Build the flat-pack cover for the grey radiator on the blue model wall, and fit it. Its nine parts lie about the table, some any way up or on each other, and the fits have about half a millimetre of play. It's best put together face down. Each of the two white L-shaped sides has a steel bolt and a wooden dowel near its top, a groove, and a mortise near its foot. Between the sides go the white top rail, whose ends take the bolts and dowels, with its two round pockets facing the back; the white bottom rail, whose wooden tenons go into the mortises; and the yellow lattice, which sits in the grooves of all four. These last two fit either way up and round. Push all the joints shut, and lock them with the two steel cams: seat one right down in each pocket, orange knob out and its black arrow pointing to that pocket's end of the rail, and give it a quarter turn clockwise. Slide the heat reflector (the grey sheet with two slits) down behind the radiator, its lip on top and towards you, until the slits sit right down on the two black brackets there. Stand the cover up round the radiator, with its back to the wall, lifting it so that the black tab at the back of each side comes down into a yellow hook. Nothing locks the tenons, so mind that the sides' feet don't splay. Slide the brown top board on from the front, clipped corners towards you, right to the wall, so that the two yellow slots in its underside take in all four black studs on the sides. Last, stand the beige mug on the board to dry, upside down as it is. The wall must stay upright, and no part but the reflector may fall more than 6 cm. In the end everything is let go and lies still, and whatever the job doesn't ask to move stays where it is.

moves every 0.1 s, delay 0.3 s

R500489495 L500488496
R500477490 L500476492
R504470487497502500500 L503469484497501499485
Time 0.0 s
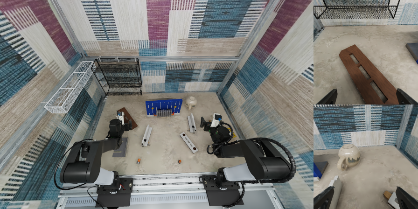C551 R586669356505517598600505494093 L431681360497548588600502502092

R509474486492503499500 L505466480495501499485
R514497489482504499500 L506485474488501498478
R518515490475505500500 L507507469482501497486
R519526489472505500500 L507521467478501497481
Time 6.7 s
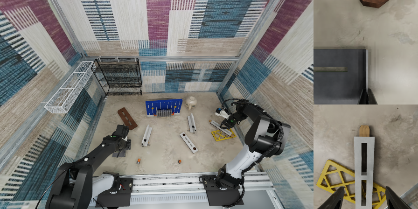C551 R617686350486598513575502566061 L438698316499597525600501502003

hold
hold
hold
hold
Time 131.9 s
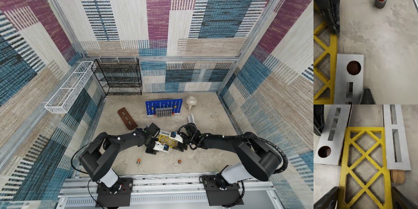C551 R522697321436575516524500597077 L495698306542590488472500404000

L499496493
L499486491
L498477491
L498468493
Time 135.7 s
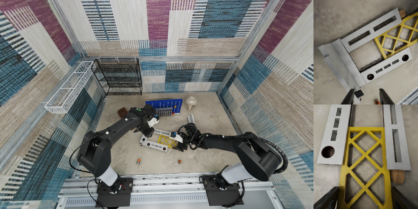C551 R522697321436575516524500597077 L479676328516599501574489434039

L479513513497474511500
L483511506497484509500
L487509501497492507500
L490508501498495505500
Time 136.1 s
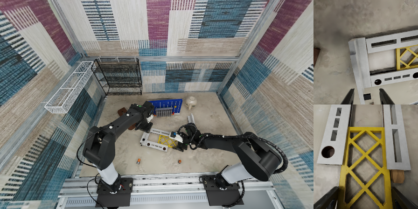C551 R522697321436575516524500597077 L474678335506600503593495465039

L490509500498497505500
L490510500498498505500
L491509499498499504500
L494507499498499503500
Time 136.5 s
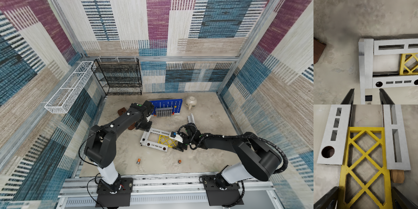C551 R522697321436575516524500597077 L473678336504600502595497470039

L497504498
L498503497
L499502497
L500501498
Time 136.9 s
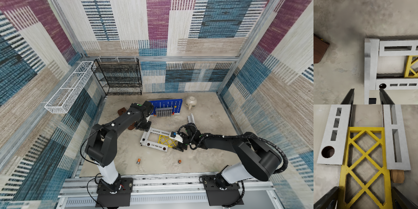C551 R522697321436575516524500597077 L471680336501600502596500472039

hold
hold
hold
R500500500500500500516 L502509499500501499500
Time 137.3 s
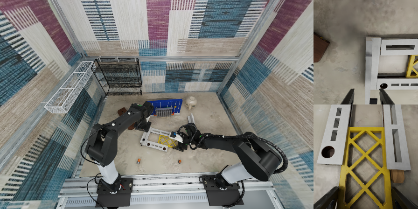C551 R522697321436575516524500597077 L470680336500600501596500472039

R500500500500500500516 L504519498
R500489500500500500514 L505527499500502499486
R500478499 L507530504502502498486
R509466507495507497489 L508528508503501497490
R519462514489515493489 L508526509504501497500
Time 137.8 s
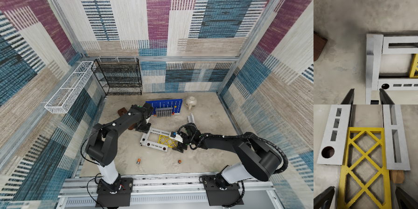C551 R522696321435575516524500597091 L469684334499600498596501472037

R527474516483520490486 L508519510504501497500
R534490513479524487492 L508515509504501497500
R537504507476524486488 L508511508504501497500
R537508506476525486491 L507509506503501497500
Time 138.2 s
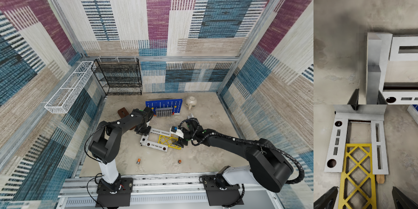C551 R523680329436573523533499595077 L469694333498600497596501472025

R534509508478524487489 L506506505502501497500
R531510508479522487493 L506506505502501498500
R531511508480522487489 L507506505502502498500
R531511509481523488492 L506506505502502498500
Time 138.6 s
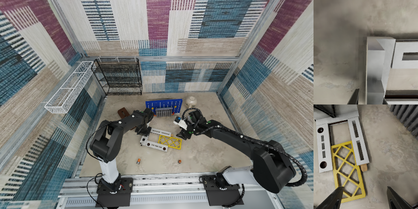C551 R530676334446581524551509586064 L470695334499600498596501472025

R533510511481524488489 L506506505502501498500
R534510511480525487493 L506506505502501498500
R532510511481524487494 L506505505502501498500
R531510508482523488500 L506505505502501498500
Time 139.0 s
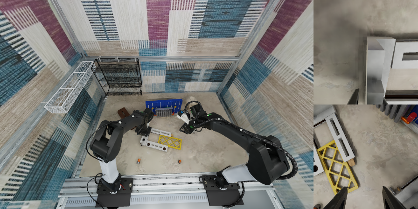C551 R537675340457587523569515571050 L470695334499600498596501472025

R531511506482523488500 L506505505502501498500
R531511506482523488500 L505506505502501498500
R533512508482524487500 L505505506502501498500
R534513509482525486500 L505505505502501498500
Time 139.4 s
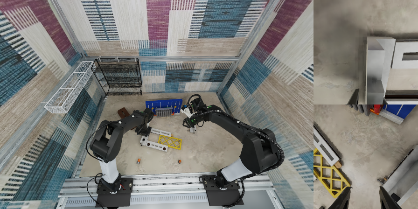C551 R545674347469593521584516552043 L470695334499600498596501472025

R535515508482525486500 L506505505502501498500
R534516506483524486500 L506506505502501498500
R536518506482525485500 L505505505503501498500
R538518508481527485500 L505505505503501498500
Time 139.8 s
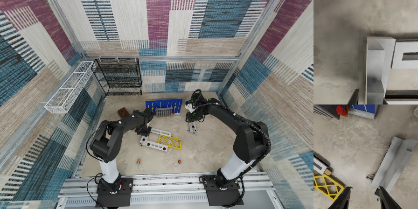C551 R552674354480597517594514530043 L470695334499600498596501472025

R530516502484521487500 L505505505502501498500
R522514492487513490500 L505505505502501498500
R514512482489506493500 L505505505502501498500
R510510484491503495500 L506505505503501498500
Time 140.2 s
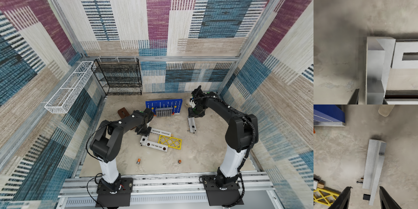C551 R561676363493599510600506503043 L470695334499600498596501472025

R508509486492502495500 L506505505502501498500
R507509487492502495500 L505505505502501498500
R506509489493501496500 L505505506502501498500
R505508492495501497500 L505505505503501498500
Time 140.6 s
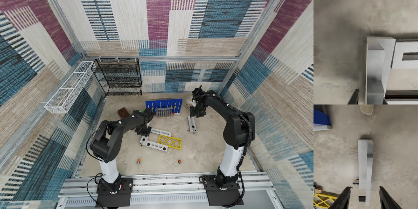C551 R563677362496600506600504498043 L470695334499600498596501472025

R502505496497500499500 L506505505503501498500
R501502498 L506505505502501498500
L505505505502501498500
L505505506502501498500
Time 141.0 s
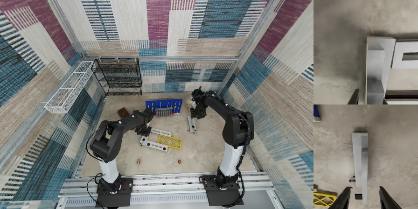C551 R564679359500600501600500497043 L470695334499600498596501472025

L505505505503501498500
L505505505503501498500
R497510499 L505505505502501498500
R496518499499499500500 L505505505502501498500
R497519498 L506505505502501498500
R497519501 L506505505503501498500
R496516503 L505505505503501498500
R496515503 L505505506502501498500
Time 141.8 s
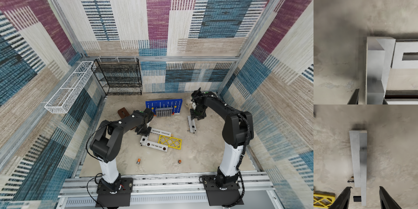C551 R565682358500600499600500497043 L470695334499600498596501472025

R496513503 L505505506502501498500
R496511503 L506505505502501498500
R497509503 L506505505503501498500
R497510503 L505505505502501498500
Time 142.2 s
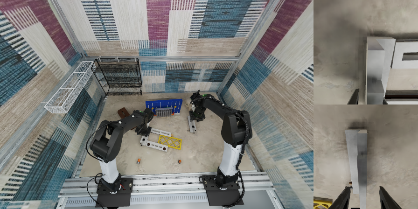C551 R564687358500600498600500497043 L470695334499600498596501472025

R497511501 L505505506502501498500
R497511501 L505505505502501498500
R497507501 L506505505503501498500
R497504502 L506505505503501498500
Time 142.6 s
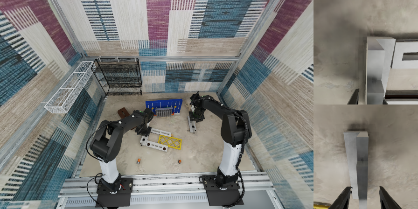C551 R564690358500600499600500497043 L470695334499600498596501472025

R497502502 L505505505503501498500
R497502501 L505505506502501498500
R497502500 L505505505502501498500
R497502500 L505506505502501498500
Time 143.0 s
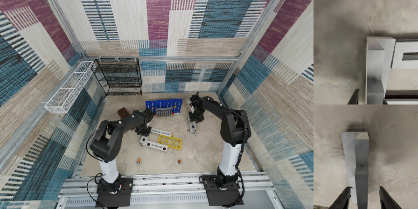C551 R564691358500600499600500497043 L470695334499600498596501472025

R498502500 L506505505502501498500
L506505505503501498500
L505505505502501498500
L505506505502501498500
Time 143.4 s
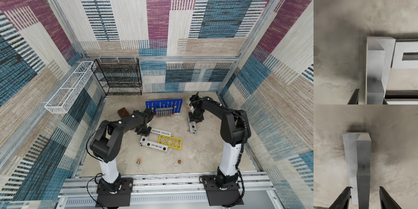C551 R564691359500600499600500497043 L470695334499600498596501472025

L505505506502501498500
L506505505503501498500
R499499500 L506505505503501498500
L506505505503501498500
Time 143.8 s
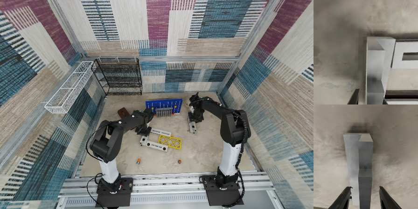C551 R564692359500600500600500497043 L470695334499600498596501472025

L505505505502501498500
R500499500500500500460 L505505506502501498500
R500500500500500500460 L505505505502501498500
R500499500500500500479 L505505505502501498500
R500499500500500500491 L505505505503501498500
R500499500500500500491 L505505505503501498500
R500499500500500500490 L506506505502501498500
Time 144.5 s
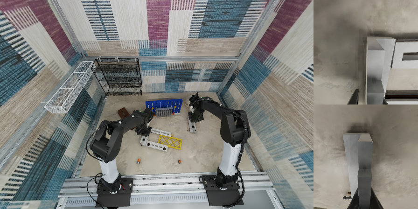C551 R564692359500600500600500497010 L470695334499600498596501472025

R500486499 L505505505502501498500
R500473499 L505505505502501498500
R497467494 L505505505502501498500
R494464489501502500490 L506505505503501498500
R491471480502504500490 L506505505503501498500
R490474474503505501490 L505505505502501498500
R491478473504506501490 L505505506502501498500
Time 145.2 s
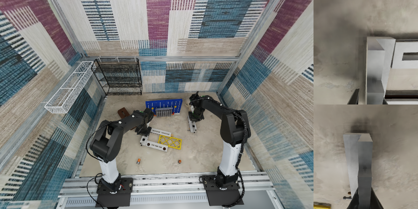C551 R563689358501600498600499498010 L470695334499600498596501472025

R492483475504506501490 L505505506502501498500
R491486478505507501490 L506505505503501498500
R490488478505507502490 L506505505503501498500
R488487477505508502490 L506505505502501498500
